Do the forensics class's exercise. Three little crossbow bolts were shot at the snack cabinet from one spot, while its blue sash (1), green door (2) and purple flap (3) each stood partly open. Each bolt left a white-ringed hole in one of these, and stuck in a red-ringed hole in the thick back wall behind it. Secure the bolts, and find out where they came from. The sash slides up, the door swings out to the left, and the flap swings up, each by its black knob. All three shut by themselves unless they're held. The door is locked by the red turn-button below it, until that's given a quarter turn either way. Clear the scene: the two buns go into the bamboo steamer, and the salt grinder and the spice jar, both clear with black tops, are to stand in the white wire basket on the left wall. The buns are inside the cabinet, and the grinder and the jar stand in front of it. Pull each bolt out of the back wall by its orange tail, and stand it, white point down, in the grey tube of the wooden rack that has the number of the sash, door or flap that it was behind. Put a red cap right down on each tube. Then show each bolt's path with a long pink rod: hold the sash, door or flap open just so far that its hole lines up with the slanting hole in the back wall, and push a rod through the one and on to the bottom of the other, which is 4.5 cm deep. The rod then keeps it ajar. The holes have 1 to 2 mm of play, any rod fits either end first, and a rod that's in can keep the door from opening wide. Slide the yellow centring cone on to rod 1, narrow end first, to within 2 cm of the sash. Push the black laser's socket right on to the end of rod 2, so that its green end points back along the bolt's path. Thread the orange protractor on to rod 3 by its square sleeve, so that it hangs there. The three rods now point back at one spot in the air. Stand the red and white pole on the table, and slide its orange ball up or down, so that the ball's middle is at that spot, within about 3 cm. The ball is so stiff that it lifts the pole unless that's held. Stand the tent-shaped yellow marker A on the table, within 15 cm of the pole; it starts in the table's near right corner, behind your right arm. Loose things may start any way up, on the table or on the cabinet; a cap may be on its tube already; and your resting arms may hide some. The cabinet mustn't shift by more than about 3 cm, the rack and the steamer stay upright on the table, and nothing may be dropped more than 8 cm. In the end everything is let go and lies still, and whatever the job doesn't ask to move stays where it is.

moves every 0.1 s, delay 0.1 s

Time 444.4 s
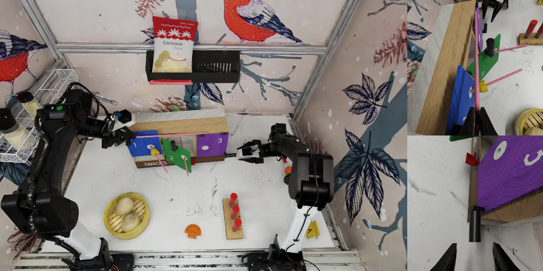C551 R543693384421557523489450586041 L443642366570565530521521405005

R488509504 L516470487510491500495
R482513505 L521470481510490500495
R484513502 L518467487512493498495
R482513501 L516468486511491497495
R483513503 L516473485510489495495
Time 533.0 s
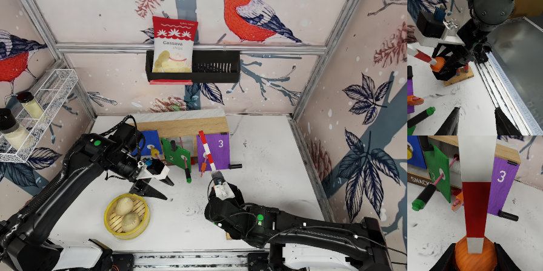C551 R517667332481547586593480532042 L479643316581551472467500406039

R479509491508501510490
R481508491508502511490
R481508489509502514490
R477516483509500514490
R484512488507501511490
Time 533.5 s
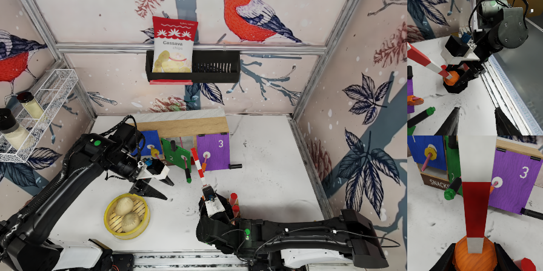C551 R507676325471540587592485537042 L479643316581551472467500406039

R485509489507501512490
R485509488508501515490
R482518482508500514490
R487513487507501511490
R488511488506502513490
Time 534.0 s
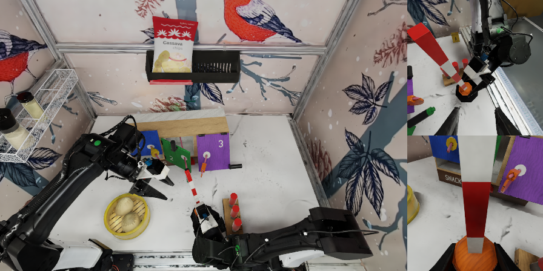C551 R500687318463534586589488543042 L479643316581551472467500406039

R489511489506502515490
R490518486506501514490
R493514489505501511490
R496507494504503512490
R497502498504504512490
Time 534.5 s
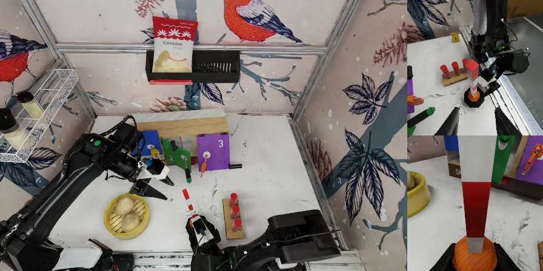C551 R496698312457529585588492547042 L479643316581551472467500406039

R500506499504504509490
R503505500503503505490
R503502500503503505490
R503501500503503505490
R504505500503503503490
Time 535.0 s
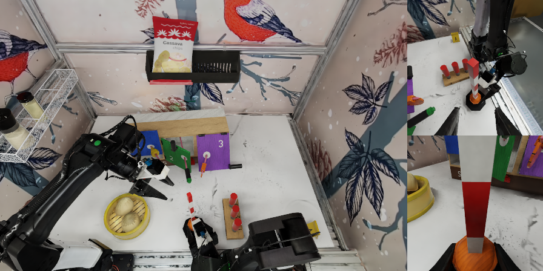C551 R494701312455525586588498547042 L479643316581551472467500406039

R506507500503503501490
R506506501503503501490
R506506501503503502490
R506505501503503501490
R506502501503504501490
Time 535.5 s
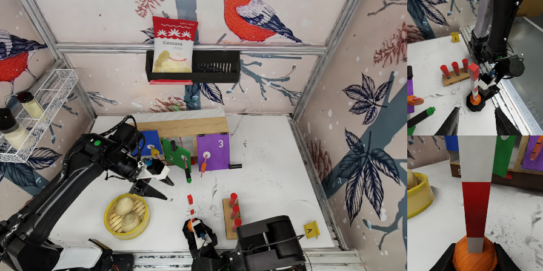C551 R494705312455525586588498547042 L479643316581551472467500406039

R506498501502504502490
R506498501502504501490
R505498500502503501490
R505498500503503501490
R505498500502503501490
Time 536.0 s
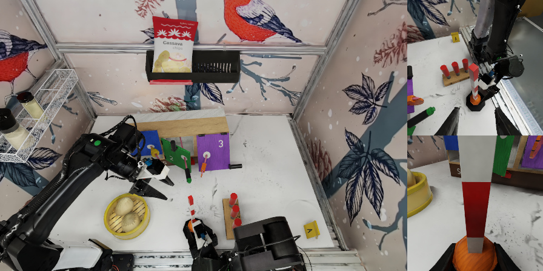C551 R495705312456524586589499546042 L479643316581551472467500406039

R504499501
R503500501
R502501501
hold
hold
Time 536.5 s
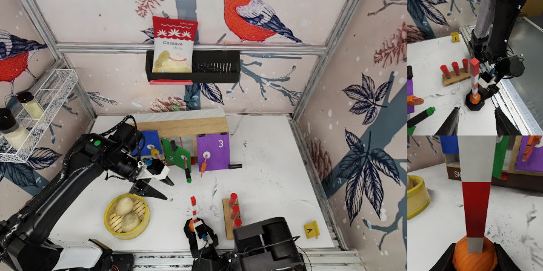C551 R496704312458522588590499544042 L479643316581551472467500406039

hold
L513506497501505501500
L527512493501511503500
L536517491502514504500
L536518493503511504500
L530516496504507502500
